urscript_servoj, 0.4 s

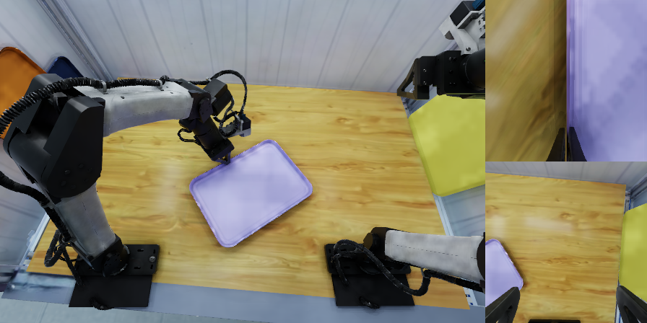R joints -13 78 97 -83 -7 -12, 279 -355 299, 45 1 -89, 1 -100 -1, 94. L joints -35 113 76 -50 22 19, 265 46 36, -17 -34 -92, -79 -51 34, 4. Camera -33 0 615, 45 0 -89, 0 -100 0
servoj([-0.2297, 1.3594, 1.6962, -1.4521, -0.1156, -0.2131]) # right
rq_move(0) # right
servoj([-0.6133, 1.9738, 1.3339, -0.8761, 0.3883, 0.3381]) # left
rq_move(244) # left

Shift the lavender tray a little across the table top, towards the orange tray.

servoj([-0.5674, 1.7692, 1.0662, -0.6459, 0.3319, -0.0333]) # left
rq_move(255) # left
